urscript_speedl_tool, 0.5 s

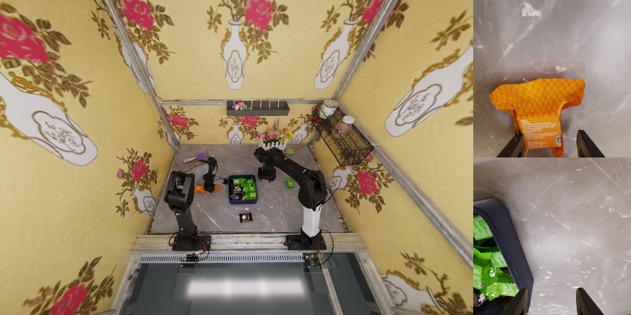R 171 766 452, 4 100 -1, 99 -4 -16, 42. L -181 856 448, -1 100 -4, 5 -4 -100, 49. Camera 882, -1 77 64, 100 1 0

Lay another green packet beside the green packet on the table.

speedl(in_tool([-0.040, -0.114, 0.001, -0.02, -0.01, 0.09]), a=5) # right
rq_move(142) # right
speedl(in_tool([-0.048, -0.007, -0.064, 0.00, -0.01, 0.01]), a=5) # left
rq_move(122) # left
